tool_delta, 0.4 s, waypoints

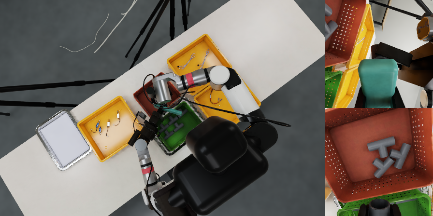R -6 1093 182, 1 100 1, 91 -1 42, 23. L -6 1082 113, 34 18 92, -18 -95 25, 28. Camera 1271, 0 99 11, 100 0 0

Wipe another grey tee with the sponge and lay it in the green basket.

R500500500500500500477 L520499501500501500472
